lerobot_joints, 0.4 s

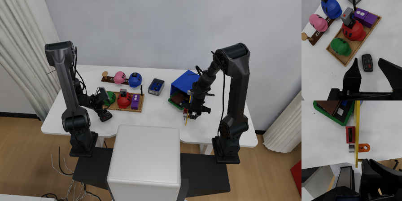R joints 27 108 -31 0 17 41, 201 -200 111, 1 1 -100, -21 -98 -1, 14. L joints 20 124 -21 48 -38 32, 261 281 77, 42 -36 -84, -83 -53 -19, 63. Camera -478 -11 983, 67 3 -74, 5 -100 0
{"right_j1.pos": 26.5, "right_j2.pos": 107.6, "right_j3.pos": -31.4, "right_j4.pos": -0.4, "right_j5.pos": 16.9, "right_j6.pos": 40.6, "right_grip.pos": 14, "left_j1.pos": 19.8, "left_j2.pos": 123.7, "left_j3.pos": -20.9, "left_j4.pos": 47.6, "left_j5.pos": -38.0, "left_j6.pos": 32.5, "left_grip.pos": 63}

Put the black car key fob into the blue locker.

{"right_j1.pos": 26.5, "right_j2.pos": 107.6, "right_j3.pos": -31.4, "right_j4.pos": -0.4, "right_j5.pos": 16.9, "right_j6.pos": 40.6, "right_grip.pos": 7, "left_j1.pos": 28.1, "left_j2.pos": 129.7, "left_j3.pos": -21.0, "left_j4.pos": 54.1, "left_j5.pos": -41.2, "left_j6.pos": 30.5, "left_grip.pos": 62}
